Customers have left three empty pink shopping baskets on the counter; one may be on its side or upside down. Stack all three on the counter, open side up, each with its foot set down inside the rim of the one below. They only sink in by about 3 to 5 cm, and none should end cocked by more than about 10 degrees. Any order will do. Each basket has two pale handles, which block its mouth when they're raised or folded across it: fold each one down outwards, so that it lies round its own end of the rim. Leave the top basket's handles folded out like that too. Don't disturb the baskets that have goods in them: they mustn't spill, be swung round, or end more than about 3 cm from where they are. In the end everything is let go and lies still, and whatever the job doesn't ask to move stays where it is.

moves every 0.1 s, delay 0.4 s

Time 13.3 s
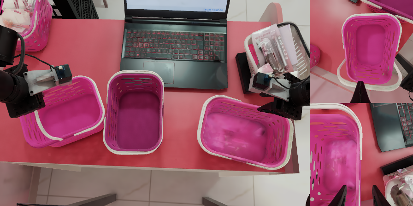C574 R567675299451587508526506597041 L427651297504598519536516408000

hold
R486497498500500496500 L500508499498500496500
R472495496499500492500 L499515498495501491500
R461492494499500487500 L500523496493501487500
R473491494500501489500 L503519497494502489500
R478490494501504487500 L503518497495504489500
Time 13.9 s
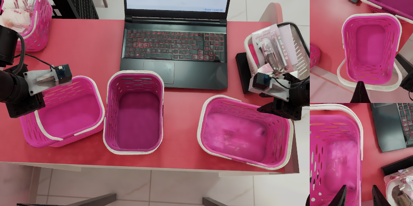C574 R566675299450587507526507596041 L427651297504598519536516408000

R479492494501505486500 L501516497496504489500
R471491494501505483500 L496520494495504489500
R476490496502503487500 L499515496496504491500
R479487499504505487500 L494511494498504494500
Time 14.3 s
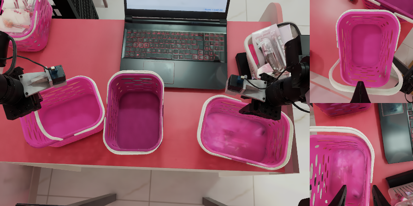C574 R553673297457590503523508597041 L425656296513598513539507408000

R480486499504506486500 L487509492500504496500
R472485496503505484500 L479511488499503497500
R478488496502503488500 L485509490499503498500
R481499498500505488500 L484513490499504498500
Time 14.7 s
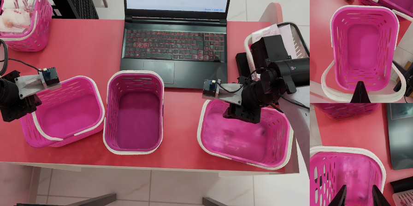C574 R542672294468595500523508597041 L422660295520597510539501408000

R481510500499506487500 L480518488499505498500
R483521502500505489500 L473519485499504498500
R487526503501503492500 L471515486500504498500
R500529506503504495500 L477515489500505498500
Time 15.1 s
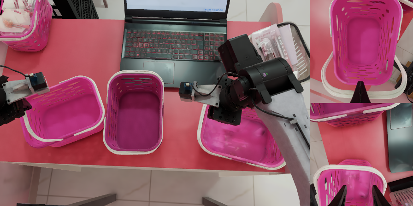C574 R532668292477597502523503597041 L415662292521597510539501408000

R505531510504504496500 L482518490500505498500
R504524510505502498500 L488525492500505497500
R502514511506502499500 L492530494500505497500
R508493512507501501500 L495532497501504497500
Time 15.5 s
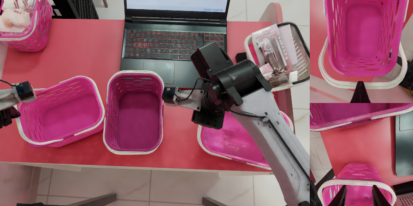C574 R526675290485599498525505597041 L404666288520597510541500409000

R516477511506501502500 L498532499501504498500
R516475510505501502500 L500524501502503498500
R525477511506500507500 L502515502502503498500
R532485509506498512500 L502510502502502498500
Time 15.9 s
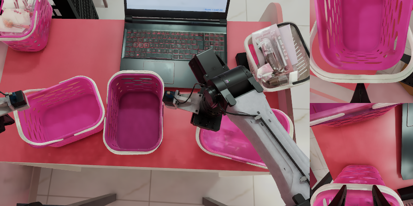C574 R526680291486599498526506596041 L399674285521597507539499408000

R536490508505498513500 L504508501501502498500
R537491510507497515500 L505495500500502496500
R532491512508495517500 L506480502501502494500
R528492510508494516500 L506473503501502492500
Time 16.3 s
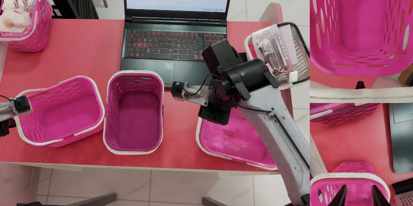C574 R534676295480598501530505595041 L398679285521597509538500407000

R531494511509494516500 L514479511502501485540
R531499510508494516500 L523492516500502479540
R522502507507494513500 L524503513498502479528
R515516502504494509500 L526503519500502476500
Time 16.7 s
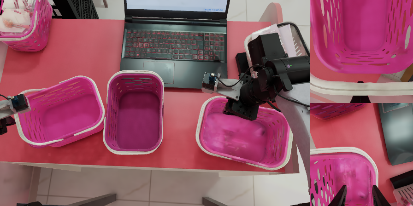C574 R548674298466594503533509594041 L397673287521597514538505407000

R508528497503494505500 L529498524503502474500
R503535496503495503500 L532494532505502470500
R502537500504496501500 L534494535506502468500
R503524505505498500500 L535494536506501467500
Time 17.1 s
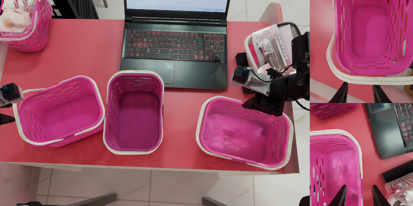C574 R558674301454588508532508595041 L400671292534593516538502407041

R502512508506498500500 L536492536507501467500
R502505508505498500500 L534491538508501467500
R502504504504499500500 L535489540508501467500
R502504502502499500460 L528492529506501474500
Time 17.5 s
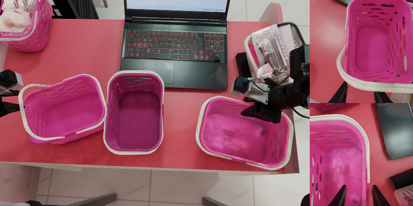C574 R558685298451587504528511595041 L406669302555581521538498407041

R501504501502499500460 L521494518504501482500
R501503501501499500479 L514496508502501488500
R501502500501499500494 L511498505500501491500
R500502500501499500494 L510500504499501493500
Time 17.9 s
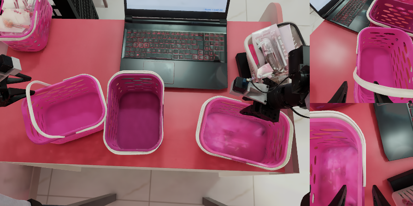C574 R558685300451587507527508596021 L413667312574562527537497407041

R500502500501499500494 L509501504499501494500
R498487500500504500494 L507502503498501495500
R496472501499509500494 L504502502499500496500
R495463501499512500494 L502502501
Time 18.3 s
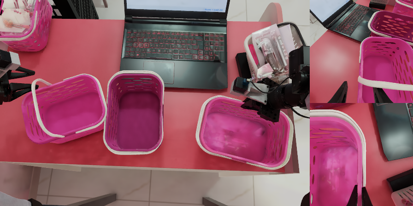C574 R558685300451587507527507596007 L415666314577557529537497407041

R490450502499516500494
R484442500498519500494
R479440497497520501494 L500502498
R477442496495522501494 L500502498
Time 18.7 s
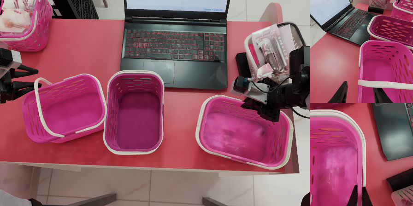C574 R558684301451587509531508595007 L416666315580554528536495407041

R477445494494524502494 L500502498
R479451494494523501494 L500502498
R477451494495524501494
R475450494496525501494
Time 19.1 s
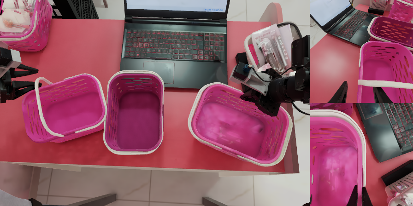C574 R553670303452586516544507590007 L416666315580553528536495407041

R478454495497523501494
R477454494498525502494
R476454494498527502494
R480459494499524502494
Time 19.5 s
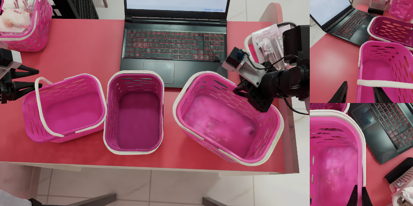C574 R545660304456587520559512580007 L417667315580553528536494407041

R476459495499526502494
R474461496499529502494
R481467497500524501494
R475473498499525502494
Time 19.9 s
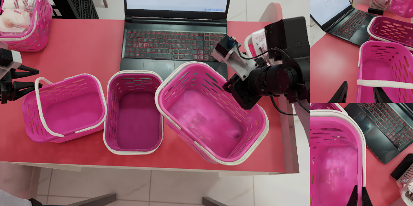C574 R536651303459588524572515568007 L417667315580553528536494407041

R474479499497529502494
R467483501497533502494
R460484500499534503494
R463492499500535503494
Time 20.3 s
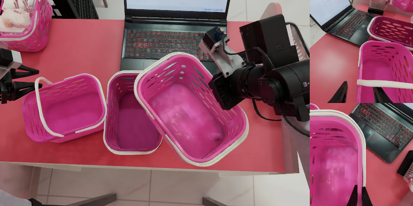C574 R527643301463588529583516554007 L417667315580553528536494407041

R469497502501534503494
R479498504502530503494
R484498508504525503494
R487496509506521504494
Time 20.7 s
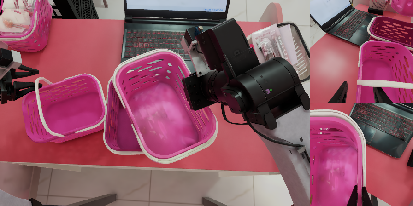C574 R514642299472591531593517532007 L417667315580553528536494407041

R488495509507518504494
R487496509507515505494
R488495509507513504494
R489494510508511504494
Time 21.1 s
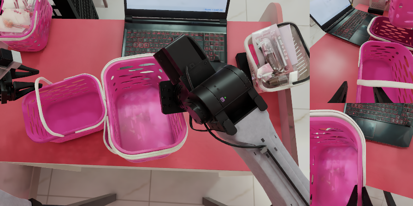C574 R508648297481593532598516512007 L417666315580553528536494407041

R489493510508510504494
R490493510508509504494
R490491510508509504494
R490491510508509504494
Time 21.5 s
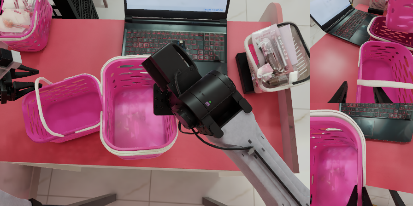C574 R505651296484593533599516503007 L417666315580553528536495407041

R491490510508507504494
R493489510508506504494
R495487510508505503494
R495486510508505503494
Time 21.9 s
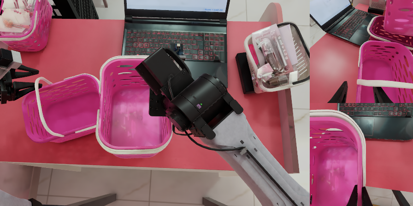C574 R503653296485593533599516499007 L417666314580554528536495407041

R495485510508505503494
R495485510508505504494
R495485509507504504494
R496487507506503503494
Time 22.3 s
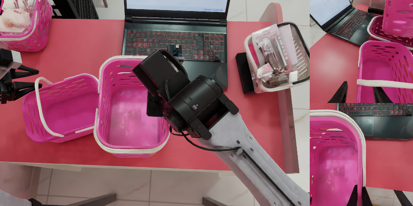C574 R503654296485593533599516498007 L417666314580554528536495407041

R498489505504501502494
R499494502
R500498500
hold
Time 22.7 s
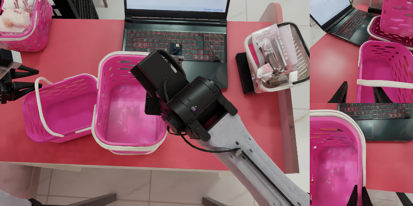C574 R502651298485591538598518495007 L417666314580554528536495407041

hold
hold
R502503501500499501494
R503506502501499502494
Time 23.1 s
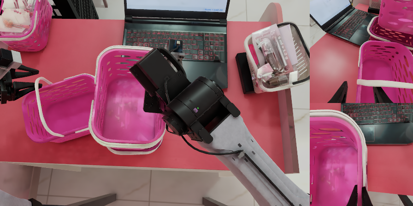C574 R501650299484590541598520495007 L417666314580554528536495407041

R503507502
R503505501502498503494
R503498502504497504494
R504495502504497505494
R503496501504498505494
R502498501503498504494
R502499499502498503494
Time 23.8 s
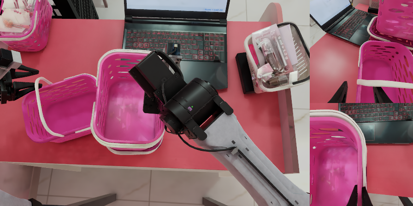C574 R501655299485590540598519495007 L417666314580554528536495407041

R503499500502498503494
R506499501502499503494
R506497500502499503494
R507495502502499503494
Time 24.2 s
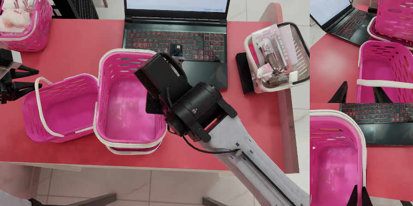C574 R502657300483589541598520497007 L417666314580554528536495407041

R507494502502498503494
R508494502501498503494
R509495502
R509495501501498501494
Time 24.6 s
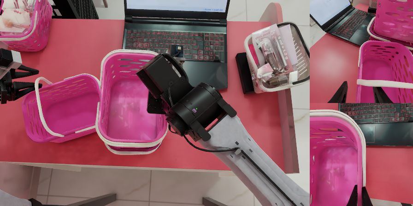C574 R502658301483589542598521497007 L417666314580554528536495407041

R505494499503499499494
R503494497505499496494
R501493495506499494494
R500493495507500492494
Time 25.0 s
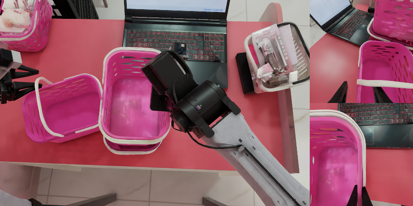C574 R504659302482589542598521497007 L417666314580554528536495407041

R499494494507500491494
R499495495507500491494
R500497496506501492494
R501500497505502493494
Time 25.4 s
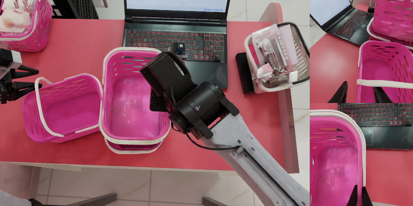C574 R503658302485588545599517499007 L417666314580554528536495407041

R503505499503502495494
R504508500501502497494
R504511500500502498494
R504513500
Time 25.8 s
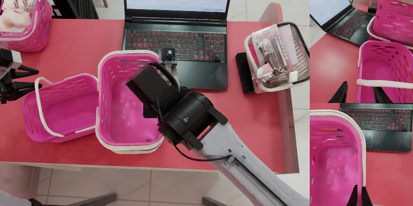C574 R501657300490586550599510502007 L417666314580554528536495407041

R503512500
R503511500
R503509500
R503509499
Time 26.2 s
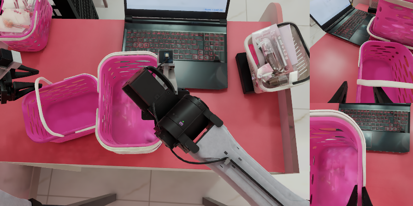C574 R501659300492586551600509501007 L417666314580554528536495407041

R503508499
R503508499
R503510498
R503511499
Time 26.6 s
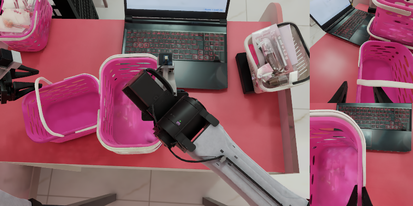C574 R501663300493586550600508501007 L417666314580554528536495407041

R502514499
R502517499
R500500500500500500494
hold
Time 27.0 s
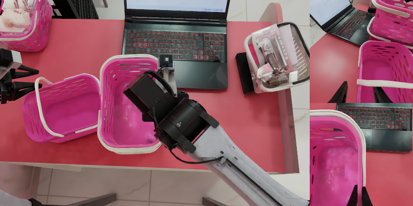C574 R501663300492585552600509501007 L417666314580554528536495407041

hold
hold
hold
R500500500500500500528
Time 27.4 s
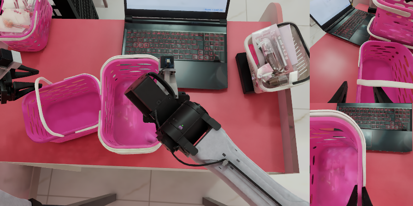C574 R501663300492585552600509501007 L417666314580554528536495407041

R500500500500500500528
R501501499500500500521
R503504497
R503505497
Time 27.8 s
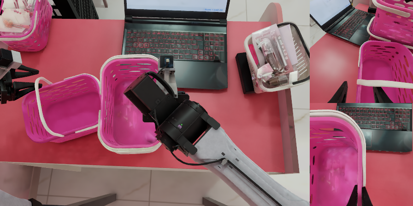C574 R501663300492585552600509501012 L417666314580554528536495407041

R503505497
R505493489 L491493496499500501500
R506480481 L481486491499500502500
R506473477 L478483490
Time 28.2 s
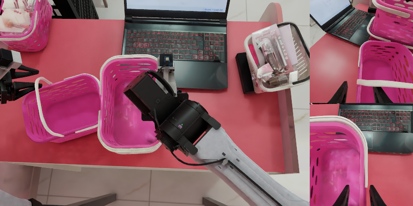C574 R501662301491584553599511501033 L417666314580554528536495407041

R517463478500500504500 L482477488500501510460
R530460480499500508500 L492474484497502516460
R543467485498499512500 L499473483497502521480
R548478490496498514500 L504471483499501522500
R543491493494496514500 L505476484499500521500
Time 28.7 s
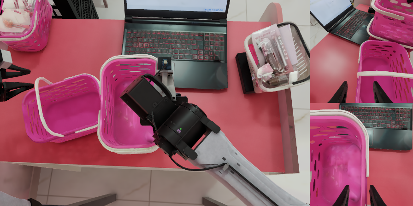C574 R500658296490585552599510502033 L411661312578556529538496408020

R534493495495494516500 L506485488497499520500
R530492496496492518500 L507493491495498520500
R528489496497491518500 L507497494494498519500
R528485496498490519500 L508497494495497520500
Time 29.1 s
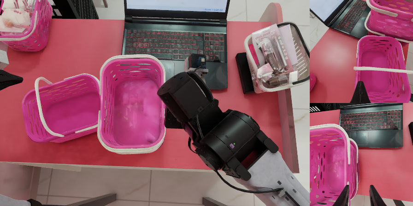C574 R516648293481584551597524497033 L412652307566570528535504406000

R527485495499489520500 L507496495497497521500
R526488493498489519500 L507496495499496521500
R526488491498489519500 L507495497500496521500
R525487490498488520500 L506495499501496522500
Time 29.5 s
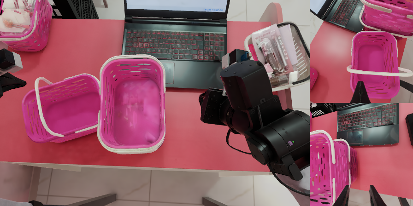C574 R530645294468582548592539495033 L417650304553582522533504406000

R525487489498488520500 L505496502501496521500
R511488490499489515500 L509497501501496523500
R496491491500489510500 L512497499502495526500
R487494492500490506500 L515508498500496524500
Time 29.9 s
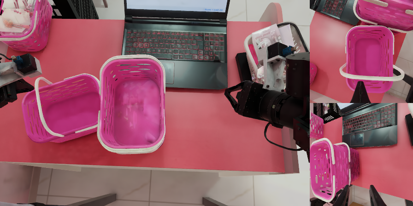C574 R543643296453576546583555494033 L422650301537591518531507405000

R489495494501492504500 L514516500498495521500
R492495496501494503500 L502525503495494515500
R493496497501495503500 L494532506493494511500
R495497498500497502500 L481530506493495508500
